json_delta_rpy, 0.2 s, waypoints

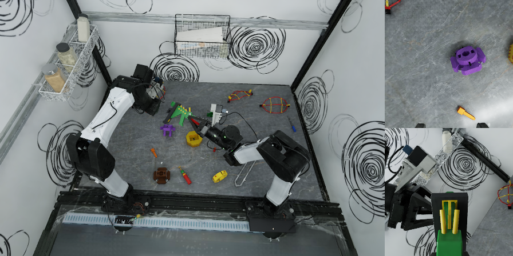R 306 41 240, 52 83 18, 60 -21 -77, 18. L 346 212 241, 38 -9 -92, -39 -92 -7, 41. Camera -197 24 930, 55 1 -84, 4 -100 1

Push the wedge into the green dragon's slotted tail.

{"right": {"position": {"x": -5.4, "y": -3.5, "z": 17.5}, "rotation": {"roll": -8.1, "pitch": -13.1, "yaw": -0.2}, "grip": 0.00}, "left": {"position": {"x": -18.9, "y": 12.7, "z": -27.5}, "rotation": {"roll": -0.3, "pitch": 7.9, "yaw": 12.6}, "grip": 0.47}}
